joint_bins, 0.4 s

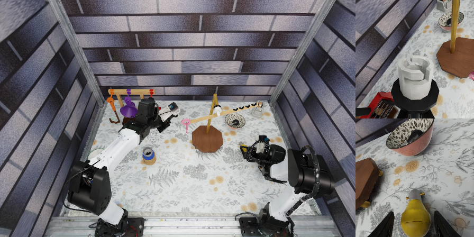R joints -16 100 22 44 -33 7, 367 -311 30, 81 35 -47, 15 -90 -41, 55. L joints -20 90 71 -13 18 37, 426 96 232, 66 -56 -51, -75 -54 -38, 13. Camera -120 59 893, 63 0 -78, 0 -100 0

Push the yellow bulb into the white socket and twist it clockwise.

128 129 127 130 128 128 32 128 128 128 128 128 128 0
